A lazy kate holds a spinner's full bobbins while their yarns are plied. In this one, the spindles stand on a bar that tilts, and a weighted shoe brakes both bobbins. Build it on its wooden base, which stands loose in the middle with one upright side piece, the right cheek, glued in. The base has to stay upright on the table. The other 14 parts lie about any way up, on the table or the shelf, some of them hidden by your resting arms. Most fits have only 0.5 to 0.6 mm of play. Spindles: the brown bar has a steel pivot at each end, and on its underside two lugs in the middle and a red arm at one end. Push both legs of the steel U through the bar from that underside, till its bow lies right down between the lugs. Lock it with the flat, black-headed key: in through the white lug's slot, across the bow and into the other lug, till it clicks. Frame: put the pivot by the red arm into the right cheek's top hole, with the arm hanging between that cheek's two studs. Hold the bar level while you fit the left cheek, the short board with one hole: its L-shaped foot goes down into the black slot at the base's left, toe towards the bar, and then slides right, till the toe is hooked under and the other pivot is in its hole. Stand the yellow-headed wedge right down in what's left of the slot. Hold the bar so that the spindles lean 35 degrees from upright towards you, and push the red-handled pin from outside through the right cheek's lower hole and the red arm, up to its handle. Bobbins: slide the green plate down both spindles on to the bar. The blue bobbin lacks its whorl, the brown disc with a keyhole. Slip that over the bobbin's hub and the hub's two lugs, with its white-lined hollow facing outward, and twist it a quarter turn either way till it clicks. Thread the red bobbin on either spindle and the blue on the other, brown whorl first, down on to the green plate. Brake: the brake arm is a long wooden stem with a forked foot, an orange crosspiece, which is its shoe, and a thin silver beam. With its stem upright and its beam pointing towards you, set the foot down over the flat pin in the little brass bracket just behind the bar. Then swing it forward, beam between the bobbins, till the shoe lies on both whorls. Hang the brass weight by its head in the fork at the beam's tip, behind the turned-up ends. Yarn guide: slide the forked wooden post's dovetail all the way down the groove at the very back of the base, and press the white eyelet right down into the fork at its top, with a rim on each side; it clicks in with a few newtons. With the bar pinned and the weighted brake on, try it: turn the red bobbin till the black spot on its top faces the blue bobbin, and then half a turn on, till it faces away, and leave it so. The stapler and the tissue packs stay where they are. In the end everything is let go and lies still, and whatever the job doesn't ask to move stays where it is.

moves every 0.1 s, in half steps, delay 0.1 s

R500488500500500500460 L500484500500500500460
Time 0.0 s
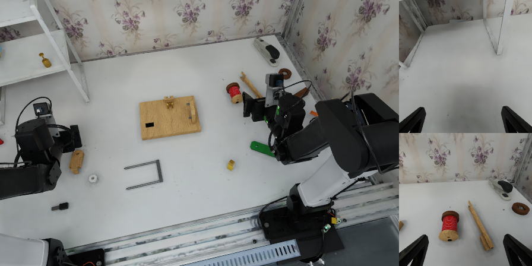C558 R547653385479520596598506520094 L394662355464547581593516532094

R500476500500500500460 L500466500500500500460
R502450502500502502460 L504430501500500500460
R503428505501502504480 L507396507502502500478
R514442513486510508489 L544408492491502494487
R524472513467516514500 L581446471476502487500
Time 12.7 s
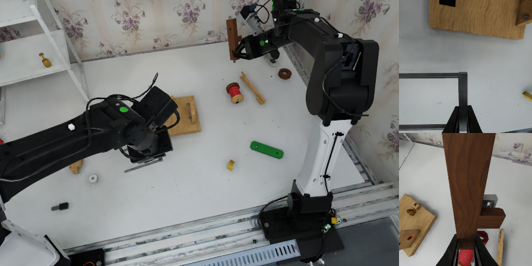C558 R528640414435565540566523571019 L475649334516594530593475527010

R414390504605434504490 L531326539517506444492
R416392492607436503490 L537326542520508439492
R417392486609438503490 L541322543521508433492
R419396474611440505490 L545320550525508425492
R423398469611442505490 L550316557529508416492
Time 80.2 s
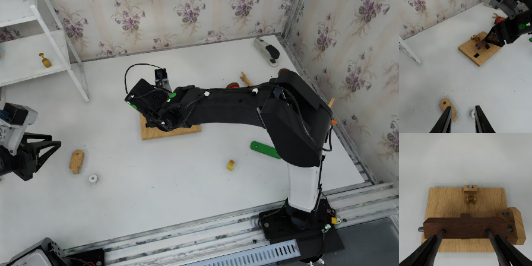C558 R476655367488571569599500517072 L418629326545554571585499447028

R506510499
R504506499
R502504498
hold
hold
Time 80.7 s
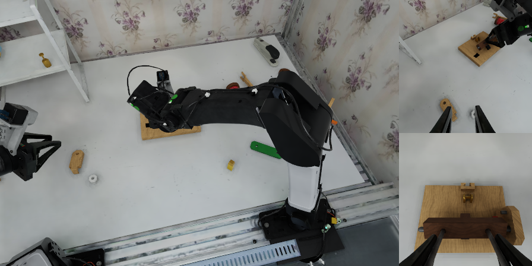C558 R478656368489572569599499517072 L418629326545554571585499447028

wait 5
R502498500
R506500501
R508500502
R510502502
R509502504
R509502504
R509502504
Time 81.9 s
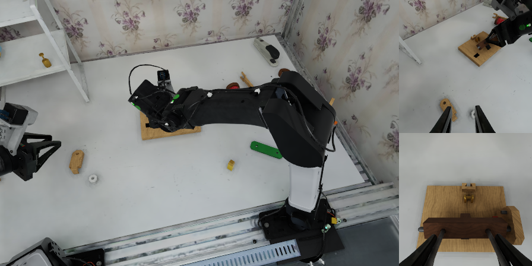C558 R478656367487572569598501517072 L418629326545554571585499447028

R509502504
R509502504
R507502503
R506502501
R504500501
hold
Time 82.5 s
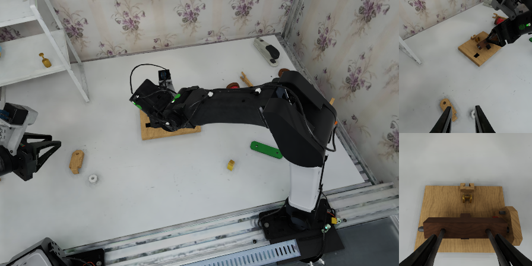C558 R478656368488572569598500517072 L418629326545554571585499447028

hold
hold
hold
R504500501
R508500502
R510500502502502498490
R508500502
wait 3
L497506504492498500526
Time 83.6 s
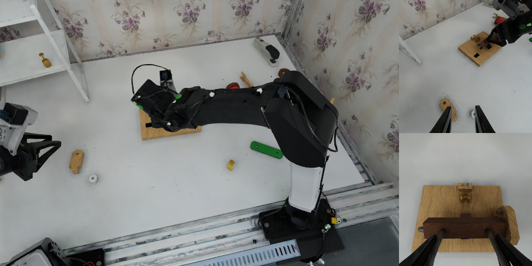C558 R479656368488572569599500517072 L418629326545554571585499447028

L497514506485496503526
L493528513471490504514
L488536518460484508500
L481546525445476512500
L473558525434468516500
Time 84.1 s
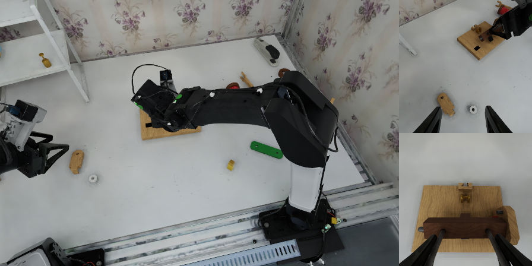C558 R479656368488572569599500517072 L418635328541567562586493450054

L469566525427462520500
L466568520424460524500
L462568519422458526500
L460570515420458525500
L463570511420458525500
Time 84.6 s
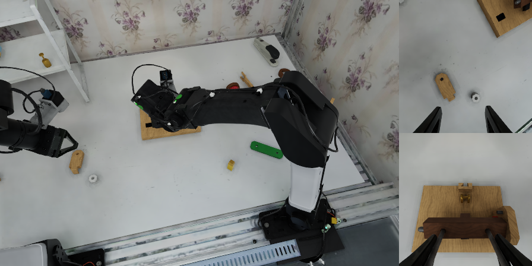C558 R479656368488571569599500517072 L415648335526591532594484469054

L466568506417460527500
L471564503420462525500
L474560499422464526500
L478550490426468522500
L481542484433472522500
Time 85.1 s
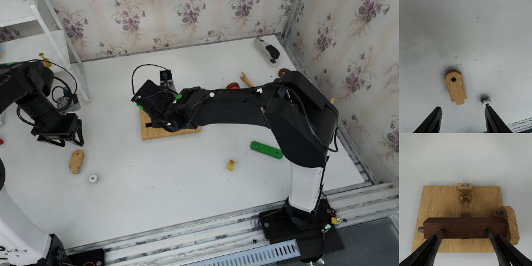C558 R479656368488571569599500517072 L410663342511599490599489496054

L484530477442478517500
L489520473448482516500
L494506470461488511500
L497498471472492509500
L500492469478496506500
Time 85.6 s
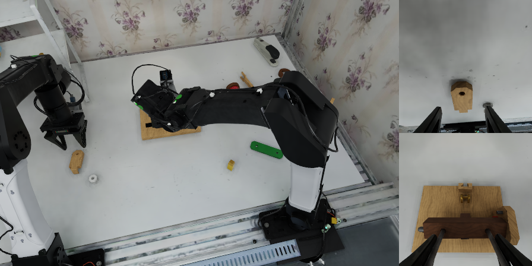C558 R479656368488571569599500517072 L408670344507594465599497511054

L501492476483498505500
L500494480485500503500
L499496482487500504500
L499498484487500502500
L500500488492500500500
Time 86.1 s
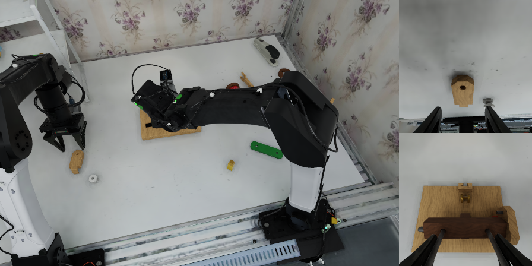C558 R479656368488571569599500517072 L408669342505592461599499512054

L500500492
L501498496
hold
hold
hold
